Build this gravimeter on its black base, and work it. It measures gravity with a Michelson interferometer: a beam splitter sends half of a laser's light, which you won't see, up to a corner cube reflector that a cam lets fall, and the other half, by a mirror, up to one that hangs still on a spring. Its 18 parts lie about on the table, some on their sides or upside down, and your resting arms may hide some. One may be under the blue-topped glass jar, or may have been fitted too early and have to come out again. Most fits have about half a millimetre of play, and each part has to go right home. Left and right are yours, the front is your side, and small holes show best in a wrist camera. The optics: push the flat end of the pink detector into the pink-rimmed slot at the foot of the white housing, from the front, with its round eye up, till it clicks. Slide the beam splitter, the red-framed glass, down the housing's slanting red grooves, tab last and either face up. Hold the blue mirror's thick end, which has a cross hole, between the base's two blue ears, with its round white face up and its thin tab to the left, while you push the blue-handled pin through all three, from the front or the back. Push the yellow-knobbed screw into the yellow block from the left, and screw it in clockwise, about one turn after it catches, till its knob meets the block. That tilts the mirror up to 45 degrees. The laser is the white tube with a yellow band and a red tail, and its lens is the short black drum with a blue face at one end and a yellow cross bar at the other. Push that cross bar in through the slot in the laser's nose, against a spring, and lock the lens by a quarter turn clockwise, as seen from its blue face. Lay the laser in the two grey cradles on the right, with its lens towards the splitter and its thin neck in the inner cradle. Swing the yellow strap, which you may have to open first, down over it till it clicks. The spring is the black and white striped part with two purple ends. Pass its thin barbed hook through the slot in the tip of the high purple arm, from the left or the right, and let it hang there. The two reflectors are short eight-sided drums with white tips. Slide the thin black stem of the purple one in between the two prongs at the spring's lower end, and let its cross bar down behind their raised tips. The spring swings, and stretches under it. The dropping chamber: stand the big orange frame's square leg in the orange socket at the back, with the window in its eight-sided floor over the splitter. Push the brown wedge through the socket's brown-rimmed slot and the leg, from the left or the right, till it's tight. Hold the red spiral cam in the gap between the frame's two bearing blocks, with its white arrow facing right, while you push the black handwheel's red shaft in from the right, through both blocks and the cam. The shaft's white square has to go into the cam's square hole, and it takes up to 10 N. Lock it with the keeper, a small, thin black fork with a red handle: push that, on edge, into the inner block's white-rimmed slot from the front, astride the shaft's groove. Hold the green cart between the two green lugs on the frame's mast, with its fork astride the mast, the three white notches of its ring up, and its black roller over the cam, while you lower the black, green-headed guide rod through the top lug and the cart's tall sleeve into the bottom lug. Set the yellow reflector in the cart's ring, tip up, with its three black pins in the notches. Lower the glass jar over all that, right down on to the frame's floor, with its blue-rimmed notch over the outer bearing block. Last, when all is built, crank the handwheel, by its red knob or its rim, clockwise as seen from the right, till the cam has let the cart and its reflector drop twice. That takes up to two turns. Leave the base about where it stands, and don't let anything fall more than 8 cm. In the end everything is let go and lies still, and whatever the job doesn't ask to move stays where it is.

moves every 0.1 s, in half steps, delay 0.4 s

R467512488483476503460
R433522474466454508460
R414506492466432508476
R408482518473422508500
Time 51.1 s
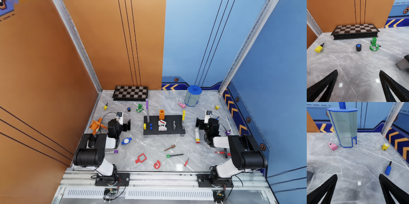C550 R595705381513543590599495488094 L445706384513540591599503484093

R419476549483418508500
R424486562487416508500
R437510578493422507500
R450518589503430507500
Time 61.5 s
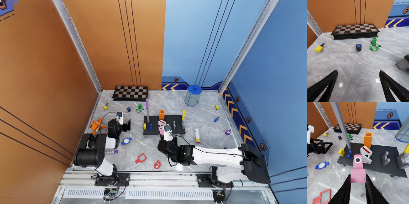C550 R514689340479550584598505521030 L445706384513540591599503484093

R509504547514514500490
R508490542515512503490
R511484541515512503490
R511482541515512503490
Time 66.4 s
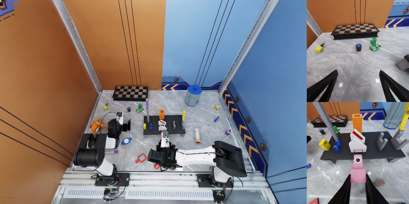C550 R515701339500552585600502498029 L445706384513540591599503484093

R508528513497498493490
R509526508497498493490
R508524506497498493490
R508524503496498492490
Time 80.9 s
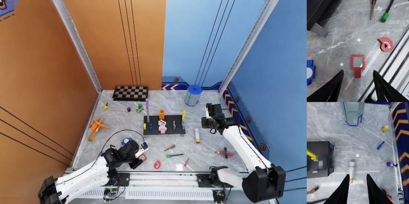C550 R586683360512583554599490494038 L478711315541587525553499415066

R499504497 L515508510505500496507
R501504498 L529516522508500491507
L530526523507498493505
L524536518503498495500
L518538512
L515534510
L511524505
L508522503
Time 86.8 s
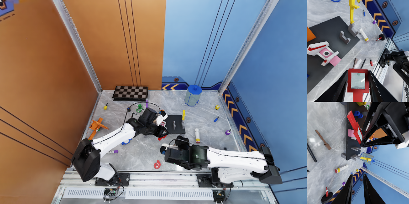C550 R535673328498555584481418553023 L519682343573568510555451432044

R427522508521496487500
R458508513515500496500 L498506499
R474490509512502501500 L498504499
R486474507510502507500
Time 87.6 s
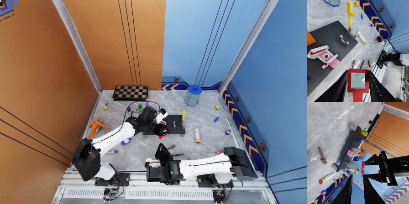C550 R512681323490539591451418530023 L520679344575565510553449432044

R498486503
R501494503
hold
hold
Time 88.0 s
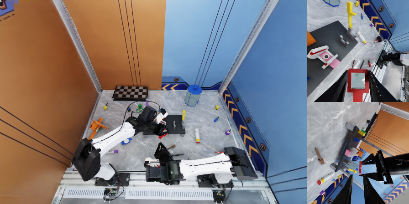C550 R511679323489537592452417528023 L520679344575565510553449432044

hold
hold
hold
hold
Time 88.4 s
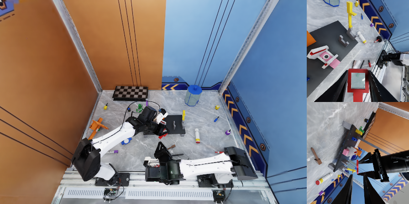C550 R510677324489535593453416526023 L520679344575565510553449432044

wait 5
R489508519499498502512
R479512534499496504512
R477514538500496507506
R482518531498494506500
R482514524498494506500
R487514520497494505500
R488510514496496507500
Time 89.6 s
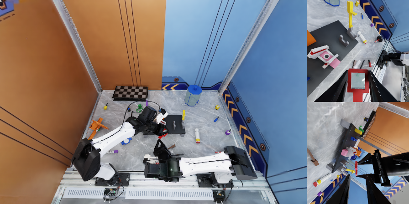C550 R510678328490534594453416526034 L520679344575566510553450432044

R492512509497496505500
R496514507495496504500
R502518508
R503520509494498501500
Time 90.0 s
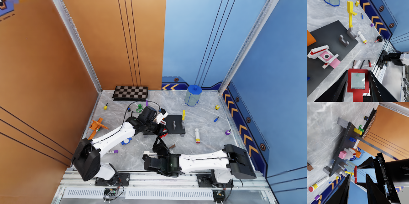C550 R509680333490533594453415525034 L520679344575566510553450432044

R503518509
R498512506495498504500
R497512501495498504500
R495510497497498505500
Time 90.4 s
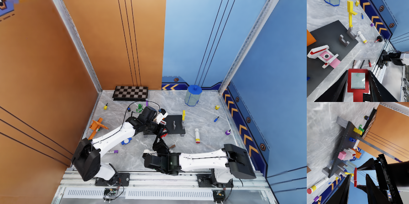C550 R509681335491533594452416525034 L520680344575566510553450432044

R493510496497496505500
R495510497497496505500
R495510497497496505500
R496508495
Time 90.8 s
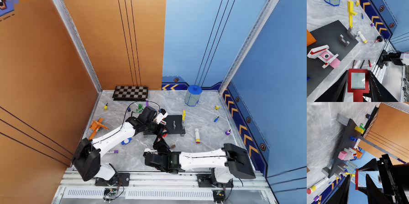C550 R510682336492533594452416526034 L520680344575566510553450432044

R497504498
hold
hold
hold
R501496498
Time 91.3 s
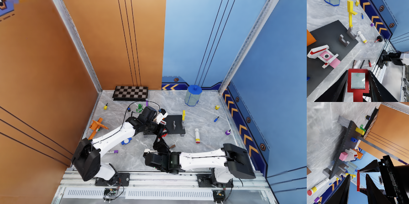C550 R509683336491534594453416526034 L520680344575566510553450432044

hold
R501496498
hold
hold
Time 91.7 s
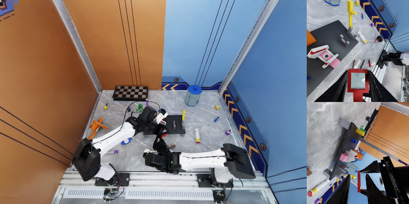C550 R509683336490535593453415526034 L520680344575566510553450432044

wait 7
R502498501500502500466
R500498500500502500466
R499498502500502500488
hold
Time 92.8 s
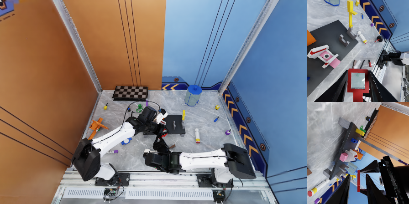C550 R509683336490535593453416526034 L520680344575566510553450432044

hold
hold
hold
hold
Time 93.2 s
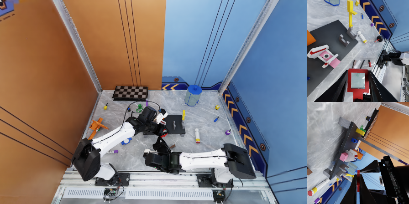C550 R509683336490535593453416526005 L520680344575566510553449432045

hold
hold
hold
hold
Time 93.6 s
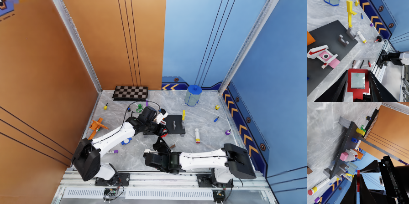C550 R510683335490535593453416527005 L520679344575565509553449432045

hold
L499500502500500500514
L499500502500500500509
L500500500500500500508
hold
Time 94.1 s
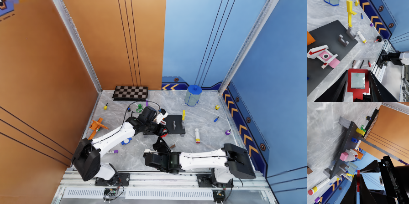C550 R510683335491535593453416527005 L520680344575565509553449432045

hold
hold
hold
hold
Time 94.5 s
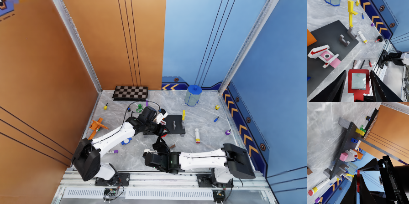C550 R509683336490535593454416527005 L520680344574566510553450432054

hold
L485484497
L467470495
L452456492
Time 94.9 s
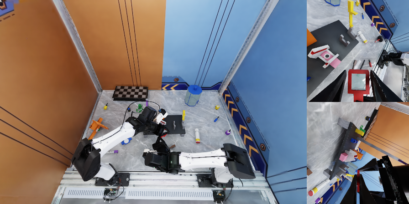C550 R509683336490535593454415527005 L520680344574566510553450432054

L448446491
L456436475497512498500
L465428459492522497500
L462408460494524494500
L454392461496522492500
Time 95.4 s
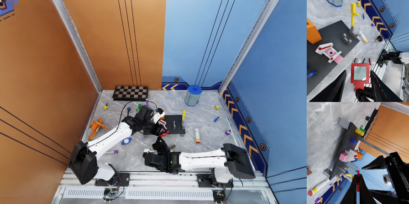C550 R509683336490535593454415527006 L515677344574566511554450433054

R510504492498502503496 L431382480502508494500
R517508485495506504496 L414380492505498496500
R538498475493518514496 L392408509505482503500
R556486470490530525496 L379434522505470511500
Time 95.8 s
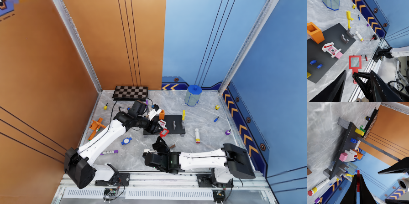C550 R509683336490535593454416527006 L509664341576564506549449430054

R548454479495540540496 L374474529500462517500
R538430494500550553496 L374498533497456522500
R515426520506556559496 L372522532497454527500
R504432537509560562496 L371534534494452530500
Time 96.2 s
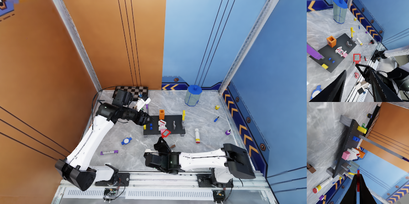C550 R512684334494537593457415531006 L494644345577561517553453430054

R492448555512560561496 L370542528496450531500
R489458567515560561496 L371554524495450533500
R481476574517556560496 L371566516494452534500
R474490579517552560496 L370568514494452537500
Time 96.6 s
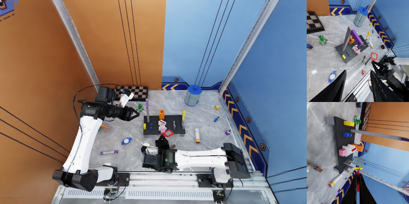C550 R512674334504537593490408537006 L474643352565568535573459445054

R470508581519548558496 L371572512498456539500
R467520581518546556496 L372572508501458542500
R471532575517540550496 L383574498505464539500
R474540567516534544496 L395574492508470539500
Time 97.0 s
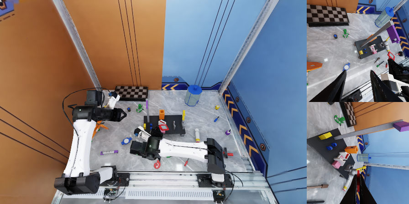C550 R505669347521535591531409528006 L454651355543577547590469468054

R488540550510526531496 L426576481506480533500
R496536538507518522496 L449574473504486527500
R517532518504510512496 L468546486504492519500
R529530507502506508496 L476518500504494512500
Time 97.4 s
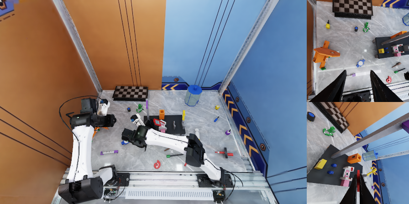C550 R497674361531535588560421510006 L437664353518584551598486489054

R524518500501504506496 L481498514504496508500
R513484499504502512496 L485498514504498505500
R510476499501502513496 L489500509
R509476497501502510496 L490502508
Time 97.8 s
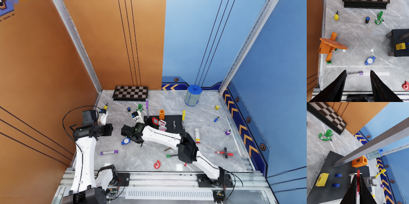C550 R497682368536535586567426502006 L431676347506585552600496495054

R511476495499502509496 L491504506
R511476495498502506496 L495504504
R511478495498502506496 L496504502
R508484496
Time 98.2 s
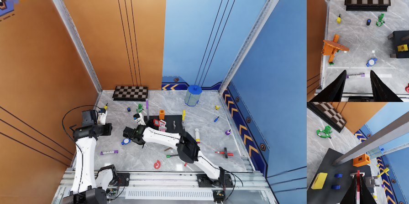C550 R498686368537534587567426500006 L429675348504584554600499495054

R505494496
hold
R501504498
hold
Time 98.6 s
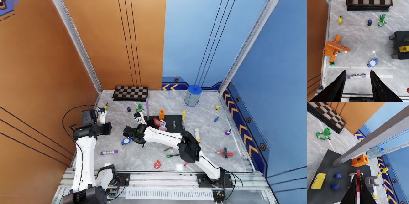C550 R499683368536535587570428500006 L428675349503584554600500496054

hold
hold
R502504501
R506506502
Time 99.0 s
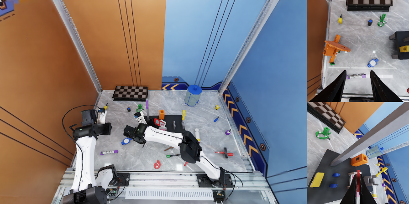C550 R499682367536536586570429500006 L428675349503584554600500496054

R506506502
hold
R498496503
R497496501
R497496501
hold
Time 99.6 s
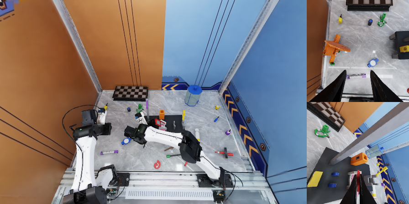C550 R500684367537536586569427500006 L428675349503584554600500496054

hold
hold
hold
R503500499
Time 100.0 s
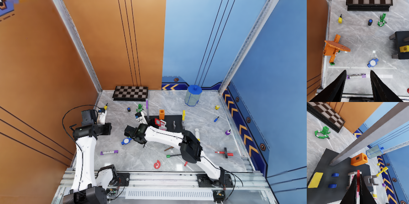C550 R500683368536536586570429500006 L428675349503584554600500496054

R504500498
hold
hold
hold
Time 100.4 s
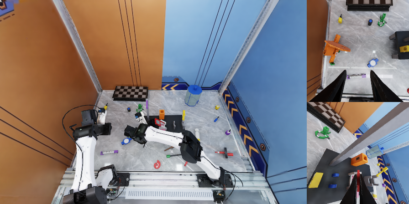C550 R500683368536536586570429500006 L428675349503584554600500496054

hold
hold
R502502501
R502502501500498500496
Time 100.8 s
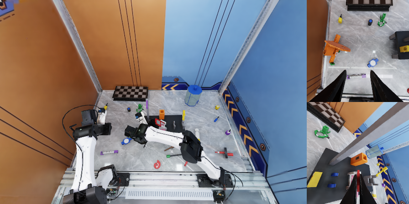C550 R500683367536536586570428500006 L428675349503584554600500496054

hold
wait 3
R502504501
R504506501
R507506500
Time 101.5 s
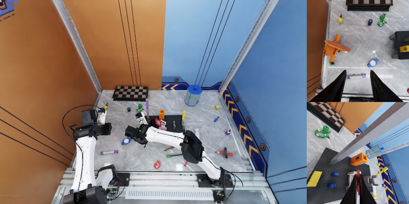C550 R501683367536536586570428501006 L428675349503584554600500496054

R506506502
R509508501
R511512502
R511510502
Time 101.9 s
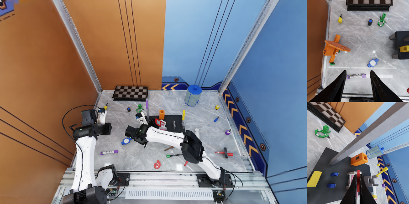C550 R501684367536535586569428501006 L428675349503584554600500496054

R509510501
R509510501
R509510501
R509510501
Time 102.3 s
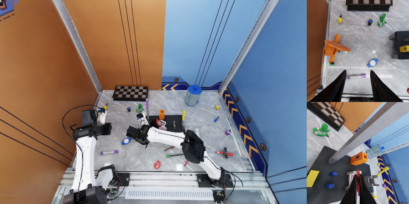C550 R503685367536536586569428501006 L428675349503584554600499496054

R511510502
R509510501
R509510501
R511512502
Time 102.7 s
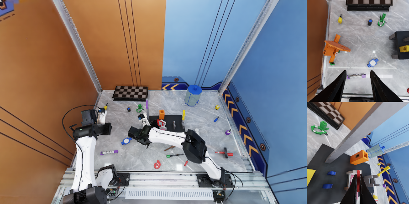C550 R504687367536536586569428501006 L428675349503584554600499496054

R511510502
R511512502
R511512502
R509510501
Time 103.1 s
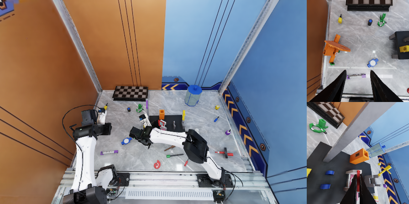C550 R506689367536536586570428501006 L428675349503584554600499496054

R511512502
R511512502
R511512502
R509512501
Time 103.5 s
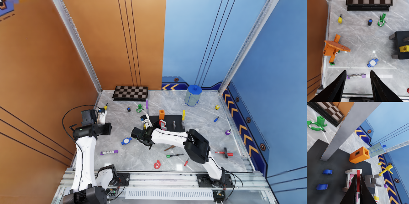C550 R508690367535536586570428501006 L428676349503584554600499496054

R509512501
R500500500500500500496
hold
hold
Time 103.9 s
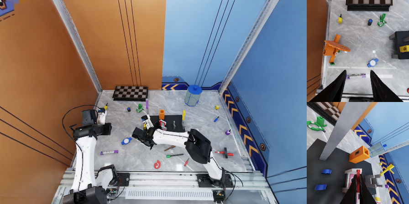C550 R509691367534536587571430501006 L428676349503584554600499496054

hold
R500500500500500500514 L509520497489516509486
R500500500500500500509 L516538494480534518486
R500500500500500500506 L526562493469550525493
L532576492464558529500
R493496486 L536582490460564531500
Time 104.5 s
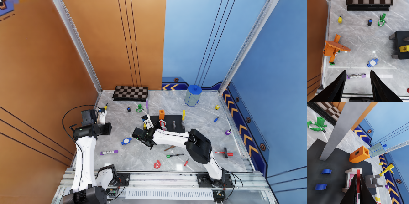C550 R509691367534536587571430501006 L428676349503584554600500495050

R487490472 L535584487460566531500
R480482455 L534584485460570531500
R472478445 L534582482460572531500
R478488454 L533576479461570529500
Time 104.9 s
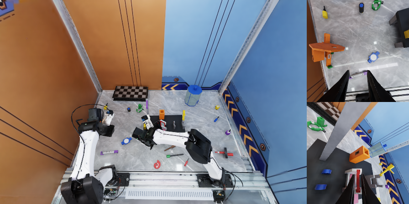C550 R509691367534536587571430501014 L433685349506592539596505472040

R492504473502500494500 L530572477463568526500
R504520491499502490500 L526560476468556522500
R504522498499502490500 L522552478473548518500
R501522498501500491500 L512530486484530513500
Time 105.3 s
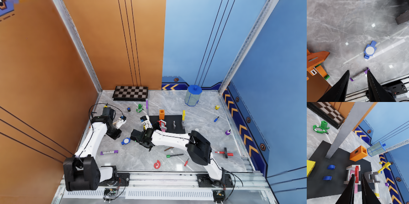C550 R506686362532537587574432501014 L440699347505599515579506438040

R498522499501500491500 L504514491492518509500
R498520499500500493500 L497504493496508507500
R498518499500500493500 L497500493497506505500
R500508500 L497500493497504505500
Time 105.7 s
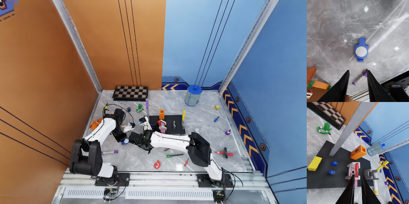C550 R505685359532537587574432502014 L445709344498600499558500418040

L497500493497504505500
R500496500 L499500494497504505500
L499500494
L499500494
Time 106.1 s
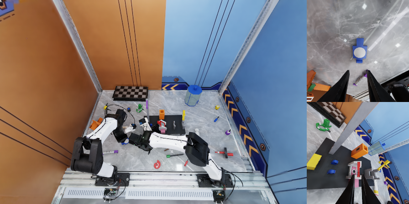C550 R505688360534537587571430502014 L445710344497600497554499416040

L498500496
hold
hold
hold
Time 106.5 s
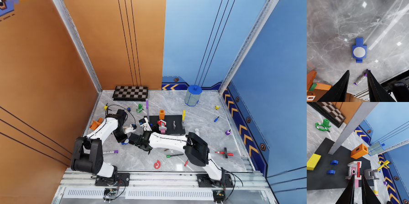C550 R506688360534536587571430501014 L445710343495600497553500415040

hold
L500518507504498498508
L498534513507498497508
L500542514507498497500
L501540513507498497500
L501534513507498497500
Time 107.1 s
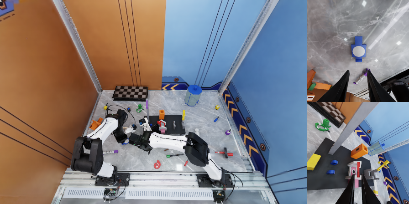C550 R506688360534536587571430501014 L445710343494600496553499415042

L501530510507498497500
L499522509504498498500
L498518506
L498518503
